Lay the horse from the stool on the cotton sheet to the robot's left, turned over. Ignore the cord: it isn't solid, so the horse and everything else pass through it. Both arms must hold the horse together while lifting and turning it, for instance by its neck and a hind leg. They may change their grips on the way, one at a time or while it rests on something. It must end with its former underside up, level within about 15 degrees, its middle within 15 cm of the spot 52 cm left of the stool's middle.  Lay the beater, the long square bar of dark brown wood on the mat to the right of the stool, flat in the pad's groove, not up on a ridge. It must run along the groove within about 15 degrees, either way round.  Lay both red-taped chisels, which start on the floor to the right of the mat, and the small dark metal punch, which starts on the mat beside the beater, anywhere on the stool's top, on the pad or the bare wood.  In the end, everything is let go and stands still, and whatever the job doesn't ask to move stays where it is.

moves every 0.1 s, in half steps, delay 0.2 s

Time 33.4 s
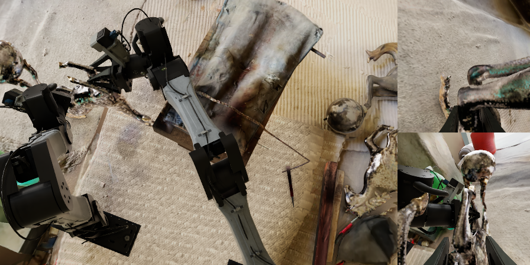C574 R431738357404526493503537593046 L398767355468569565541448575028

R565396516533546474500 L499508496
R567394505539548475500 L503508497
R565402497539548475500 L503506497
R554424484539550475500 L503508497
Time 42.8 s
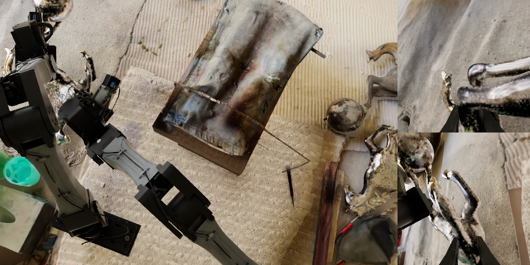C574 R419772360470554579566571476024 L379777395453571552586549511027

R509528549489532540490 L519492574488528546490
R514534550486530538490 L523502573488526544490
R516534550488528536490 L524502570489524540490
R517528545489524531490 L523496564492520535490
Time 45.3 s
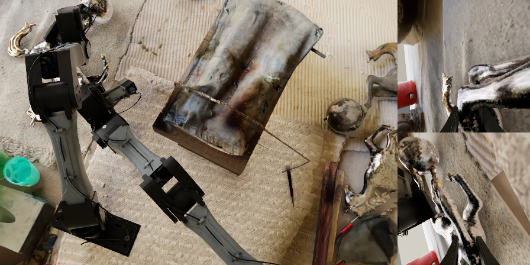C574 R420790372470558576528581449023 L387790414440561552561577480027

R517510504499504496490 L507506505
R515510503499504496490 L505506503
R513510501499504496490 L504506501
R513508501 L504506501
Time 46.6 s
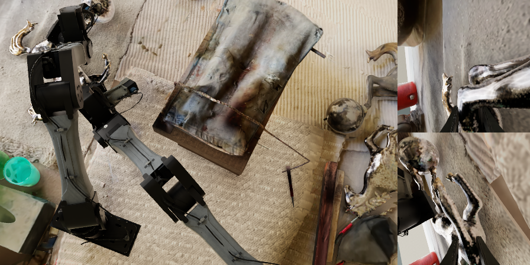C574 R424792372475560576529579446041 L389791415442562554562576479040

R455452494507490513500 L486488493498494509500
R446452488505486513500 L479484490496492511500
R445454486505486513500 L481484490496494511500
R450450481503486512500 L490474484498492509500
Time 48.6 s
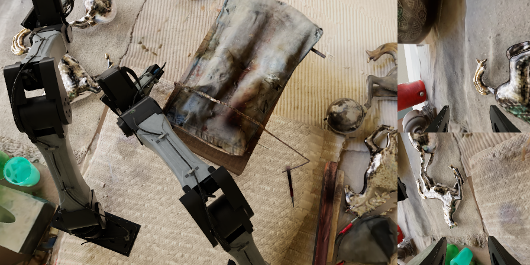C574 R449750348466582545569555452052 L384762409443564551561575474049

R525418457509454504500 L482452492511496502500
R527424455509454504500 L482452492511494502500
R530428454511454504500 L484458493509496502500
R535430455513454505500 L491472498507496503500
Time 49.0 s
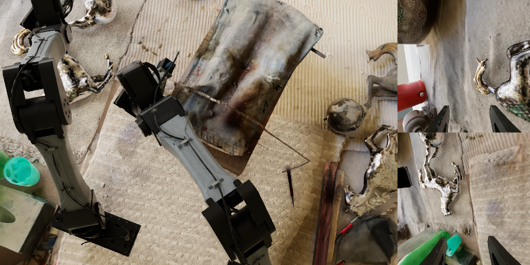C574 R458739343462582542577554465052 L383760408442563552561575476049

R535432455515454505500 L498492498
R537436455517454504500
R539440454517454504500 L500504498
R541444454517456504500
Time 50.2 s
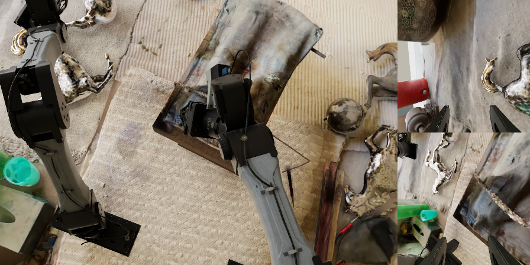C574 R495721327453577543587549508052 L382756408441561553561577479049

R551488464526468496500
R550492466525472494500
R548498468525474492500
R549502470525476492500
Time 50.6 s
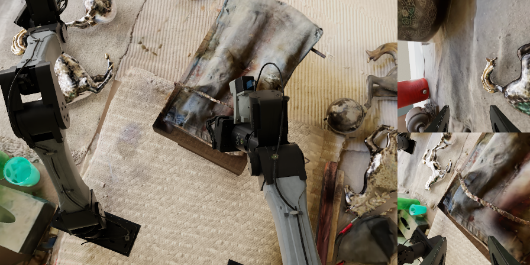C574 R511721321455575549589541519052 L382756408441561553561577479049

R549504474524478490500
R548508477524480490500
R547508481524482488500
R547512481520484489500
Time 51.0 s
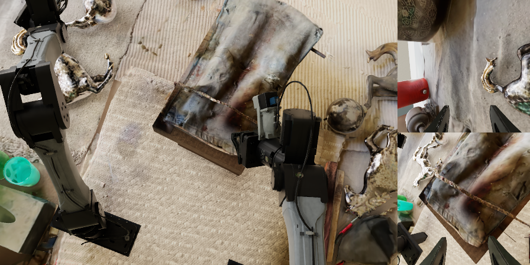C574 R523724316460574554592533523052 L382756408441561553561577479049

R547516483518486490500
R548518485518488490500
R545520483516490488500
R545522483514492489500
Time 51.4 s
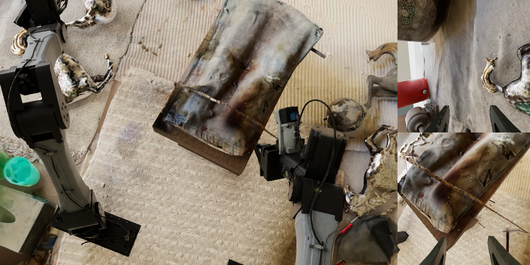C574 R536730312469575558595523521052 L382756408441561553561577479049

R545522483512494489500
R547526483510496490500
R547528483508498490500
R547530483506500490500
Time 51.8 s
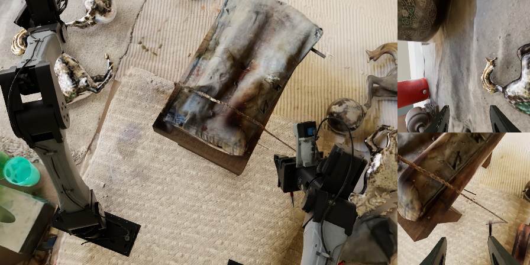C574 R549737307479577561598515515052 L382756408441561553561577479049

R547532481504500491500
R548534479504502489500
R548536479502504489500
R546540477500504492500
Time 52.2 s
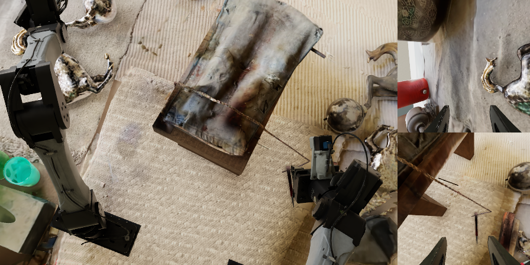C574 R560744301489578561599509507052 L382756408441561553561577479049

R546544475499506494500
R543548474497506495500
R540552470495506497500
R538552471493508497500
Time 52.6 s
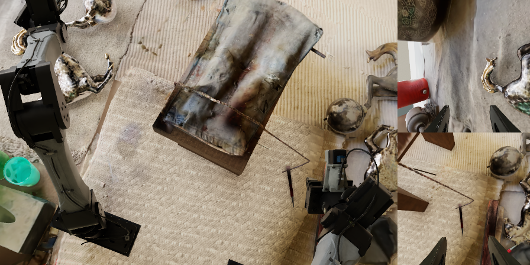C574 R570753294499581559600503496052 L382756408441561553561577479049

R536554471494508499500
R532556470494508499500
R528558469494508501500
R523554474495506503500
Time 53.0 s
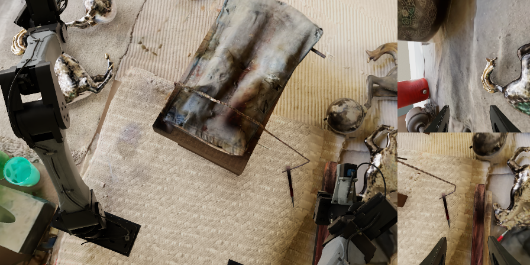C574 R577761288507584554599501486052 L382756408441561553561577479049

R513540485497502503500
R506534492500500502500
R503532497
R500532500503496503500
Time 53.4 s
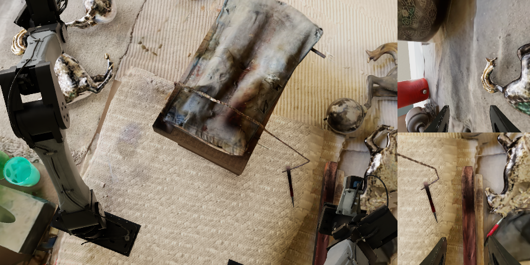C574 R581770282512587548598499478052 L382756408441561553561577479049

R497526503501496506500
R495520507503496503500
R498516509505496503500
R494512510505494505500
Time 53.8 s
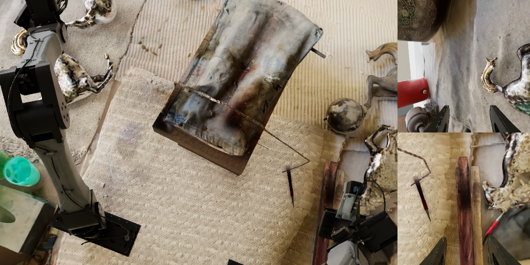C574 R582774280512588546597499476052 L382756408441561553561577479049

R494512510505494505500
R493512514507492505500
R492516512507492505500
R491510512507492505500
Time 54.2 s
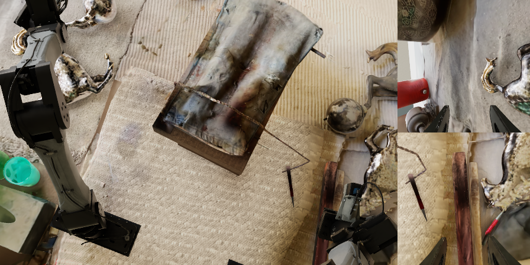C574 R583776279513588546597499475052 L382756408441561553561577479049

R489504515507492505500
R492500518507492503500
R492498518507492503500
R492498518507492503500
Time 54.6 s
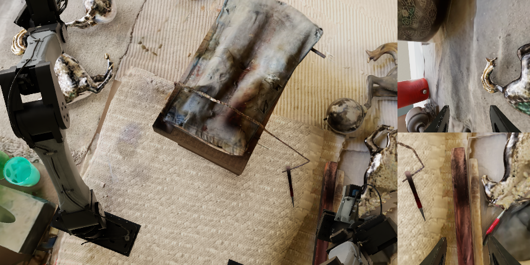C574 R583778279513588545597499475052 L382756408441561553561577479049

R492498518507492505500
R491498516507492505500
R495496515507494503500
R499494513506494501500
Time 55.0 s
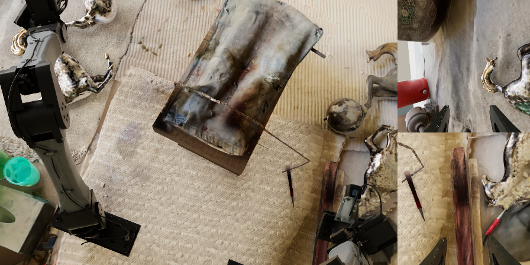C574 R582778279511588546597500475052 L382756408441561553561577479049

R500494510
R502496508
R503496505
R505496503
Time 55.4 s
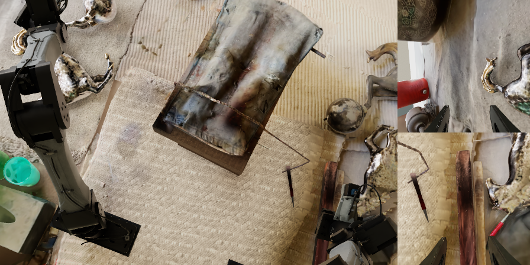C574 R581778280509587548597502477052 L382756408441561553561577479049

R505496503
R505496503
R505496503
R504498501
hold
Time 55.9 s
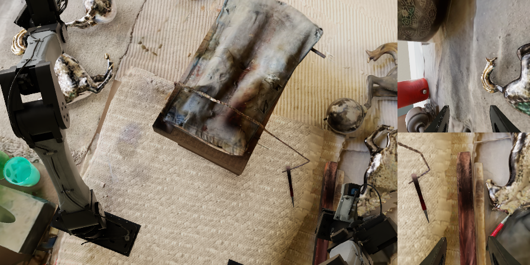C574 R582778280510587549597502478052 L382756408441561553561577479049

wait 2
R501516496
R501532494500496500500
R496550491
R485558487497498505500
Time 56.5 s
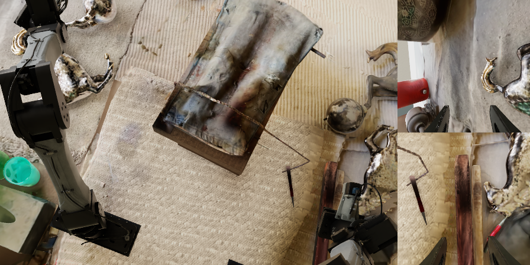C574 R584779282511586550598499479052 L382756408441561553561577479049

R479558482495500507500
R475550479496500509500
R477542481495502507500
R479536482497502507500
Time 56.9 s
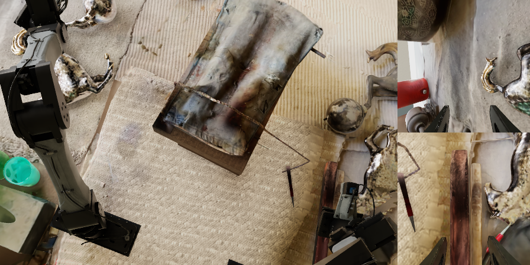C574 R584786282511586550598498481052 L382756408441561553561577479049

R479532482495502507500
R479532482496502509500
R479530482497502507500
R479524482497502507500
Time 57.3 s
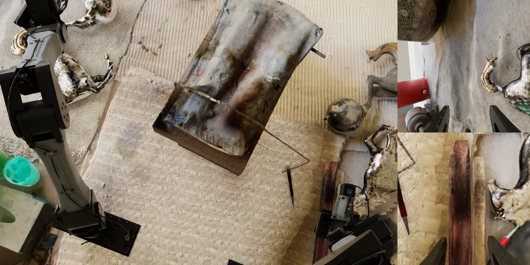C574 R584790282511586550598499481052 L382756408441561553561577479049

R479520482497502507500
R481520482497502507500
R481518482497504507500
R479514482497504507500
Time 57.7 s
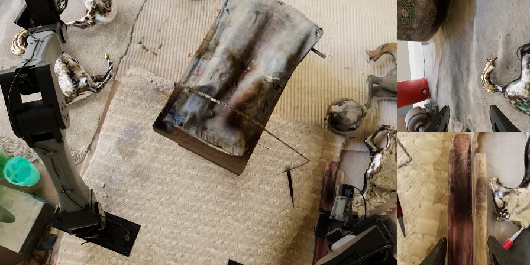C574 R584792282510586550598499482052 L382756408441561553561577479049

R479512482497504507500
R481512482497504507500
R482510484497504507500
R482510484497504507500
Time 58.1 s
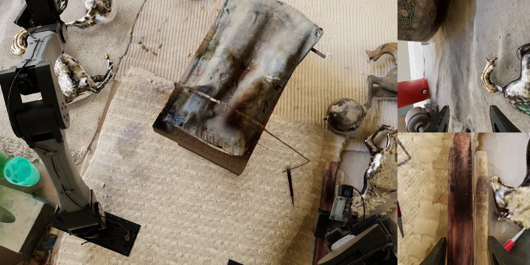C574 R584792282511586550598499482052 L382756408441561553561577479049

R485508487497502507460
R492506492499502504460
R497504495498502502470
R497504495498502500470
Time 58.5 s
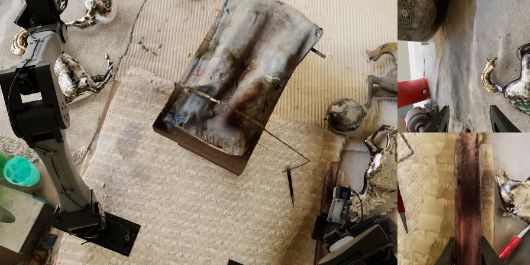C574 R582793281509586550598501481031 L382756408441561553561577479049

R497502495498502500470
R497502495
R497504497
R497504497
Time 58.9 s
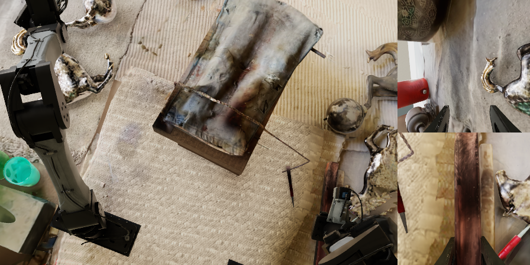C574 R582793281509586550598501481031 L382756408441561553561577479049

R497502497
R497502497
R497502497
R497502497
R497502497
R499486496
R499470496
R494434512499502494490
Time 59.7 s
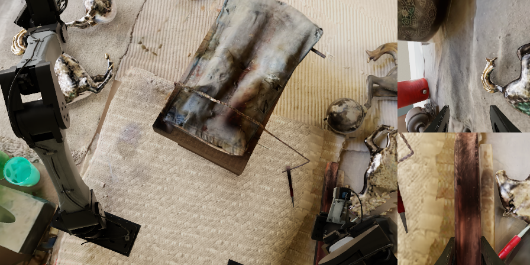C574 R582793280509586549598501480031 L382756408441561553561577479049

R499402533501502485490
R500384570509504477490
R498380597517508474490
R490382607518514481490
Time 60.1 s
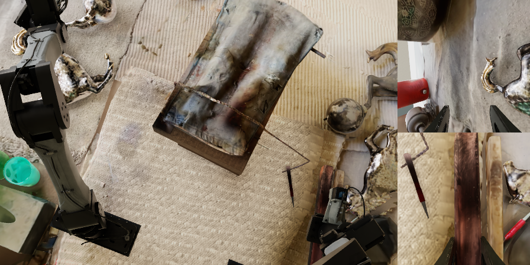C574 R575784280508590544598501479031 L382756408441561553561577479049

R488378607522520487490
R489368611524522490490
R484362610527522492490
R475356606526520496490
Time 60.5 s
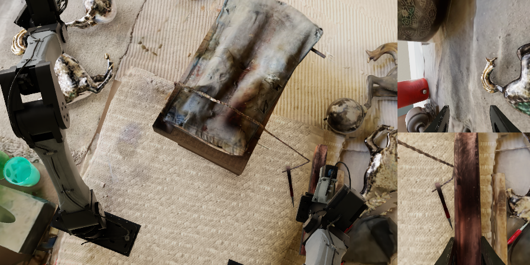C574 R567770294513588545597498476031 L382756408441561553561577479049

R468352602527518500490
R485382579526516498490
R479378579526514498490
R466372576521512501490
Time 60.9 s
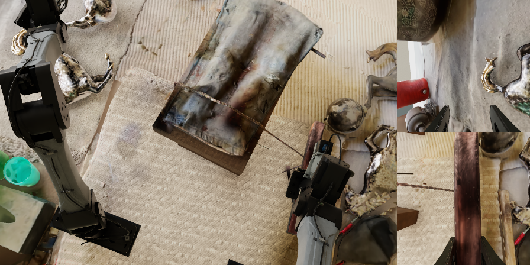C574 R560757304514587547595501469031 L382756408441561553561577479049

R449352590523510503490
R468376577525510500490
R465386570521512501490
R452388567513512503490
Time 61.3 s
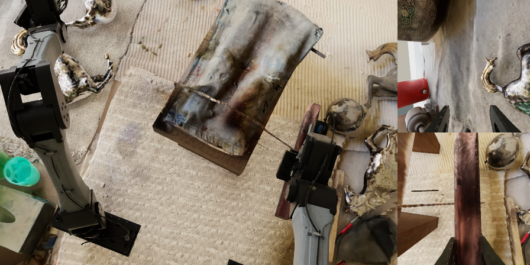C574 R553744312513586549594505467031 L382756408441561553561577479049

R433368583515512503490
R457384573521510501490
R455394574518514500490
R443400575510514500490
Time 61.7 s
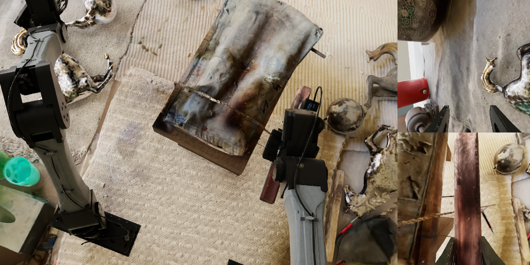C574 R543732320512588546592507462031 L382756408441561553561577479049

R430408590512512497490
R435416591516512498490
R445430580513514495490
R449448580513512493490
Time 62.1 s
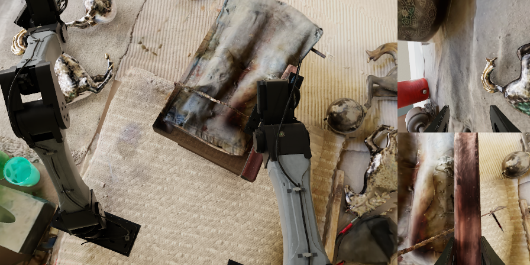C574 R533726329514590542591505459031 L382756408441561553561577479049

R447460584515512493490
R449468580514510491490
R453486574514508489490
R460496567516508490490
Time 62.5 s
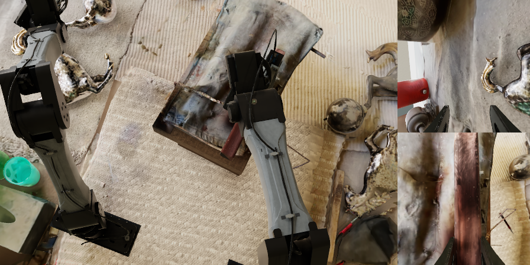C574 R525727340519591538589501454031 L382756408441561553561577479049

R468500559516506490490
R485502551515504494490
R498508544511502495490
R504510534507500496490
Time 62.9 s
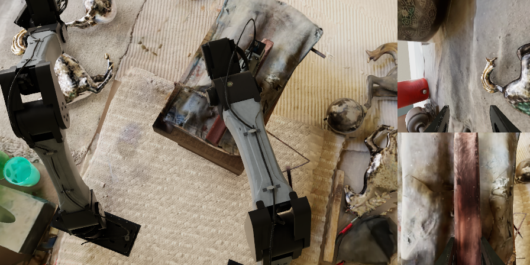C574 R519731347523589540587499451031 L382756408441561553561577479049

R507512529505500495490
R508514527
R512516526
R516516525
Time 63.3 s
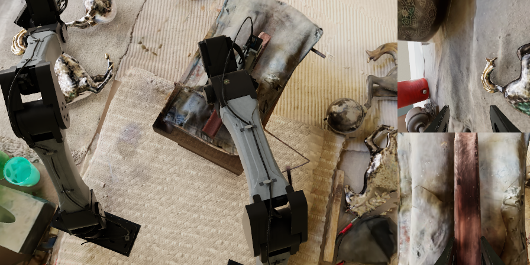C574 R518732351523587543587501451031 L382756408441561553561577479049

R518518525499498494490
R519518522497498495490
R522520524497498495490
R522524524497498495490
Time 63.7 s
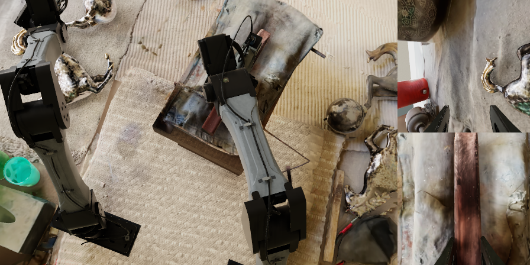C574 R518733353523587544587502451031 L382756408441561553561577479049

R521522520496498493490
R518524516496498493490
R518524516494498493490
R518524514494498493490
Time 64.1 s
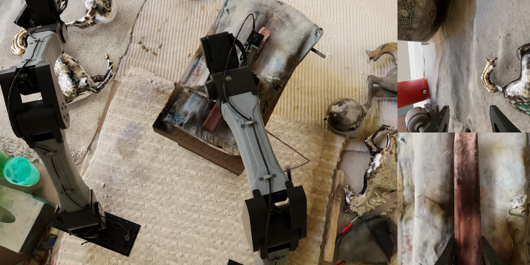C574 R519733354523587545587503451031 L382756408441561553561577479049

R518522514494498493490
R515522513494498493490
R515524513494498493490
R515524513494498493490
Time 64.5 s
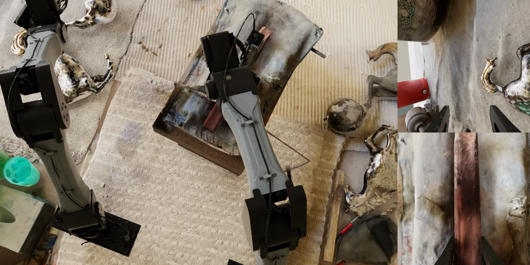C574 R519733354523586545587503451031 L382756408441561553561577479049

R515524513494498493490
R508512506497498497490
R502500500500500500490
R502500500500500500518
R502502500500500500518
R502502500500500500515
R501492506
R500488508
R500488508
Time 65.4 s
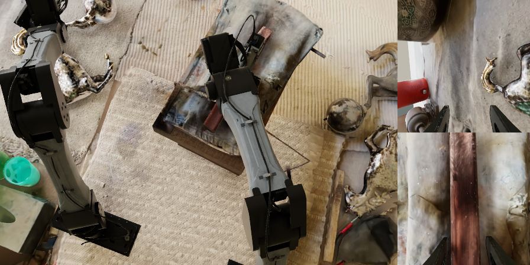C574 R520735353523587543587502450047 L382756408441561553561577479049

R499472506
R497456505
R495412505
R492380508506498501500
R515404494504498499522
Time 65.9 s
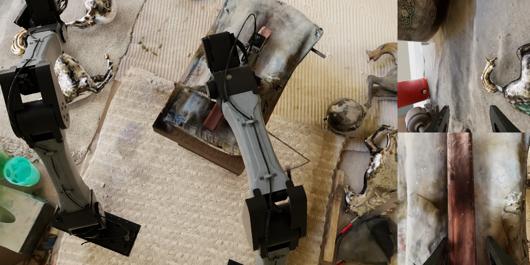C574 R520728352524588540586499450047 L382756408441561553561577479049

R538446479500498498522
R545482471493498497510
R552488457493494497500
R551488445493490497500
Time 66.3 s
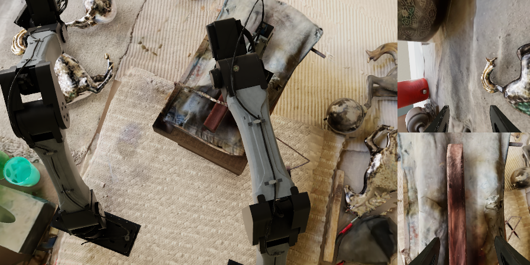C574 R525722350526589537585497448069 L382756408441561553561577479049

R554486440493486495500
R553488443495482495500
R550498441495478495500
R548504440493476495500
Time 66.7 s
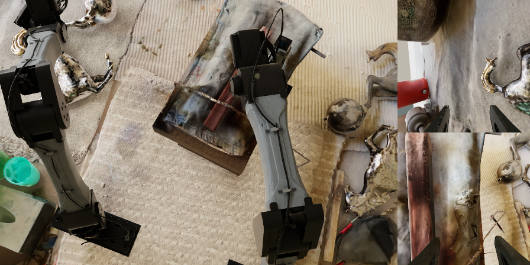C574 R535725341527591531586491450069 L382756408441561553561577479049

R545510438495472497500
R542516441495468497500
R538520440495466497500
R533528447495464497500
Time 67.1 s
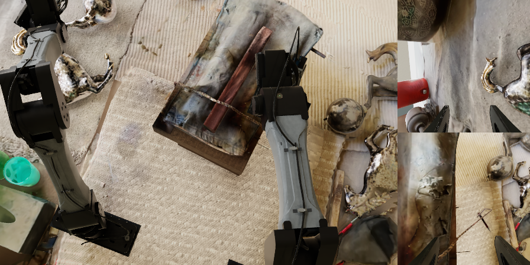C574 R544730331526593528590488458069 L382756408441561553561577479049

R530536450497462497500
R528542453498460498500
R523548456498458498470
R520552463500458500470
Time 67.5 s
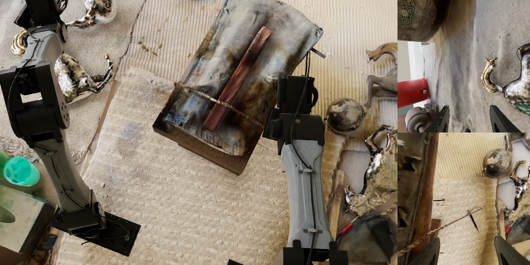C574 R553740321523593528595485472061 L382756408441561553561577479049

R515554466500458500486
R511558469502460502500
R510560473505462503500
R509562475505464505500
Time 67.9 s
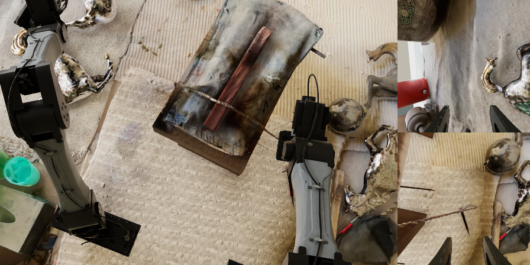C574 R557751316519594530598485485040 L382756408441561553561577479049

R505562476506466507500
R501564479506468507500
R497568480506468509500
R495576477505472511500
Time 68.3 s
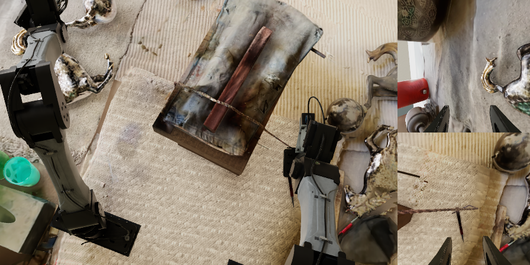C574 R561764311513593535599488497040 L382756408441561553561577479049

R492580473503476514500
R488572474502480516500
R486552483503482514500
R485540489505486511500
